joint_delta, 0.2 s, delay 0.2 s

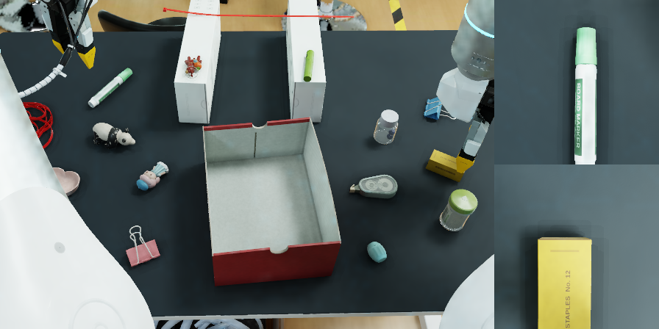R joints -140 48 -39 102 -25 65 27, 741 -365 61, 0 0 -100, 87 -49 0, 57. L joints 137 39 28 70 22 39 -51, 914 357 130, 2 0 -100, -53 -85 -1, 46. Camera 91 41 843, 62 -1 -78, 0 -100 1

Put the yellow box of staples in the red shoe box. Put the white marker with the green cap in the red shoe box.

R500500500500500500500499 L438398585440464542508499
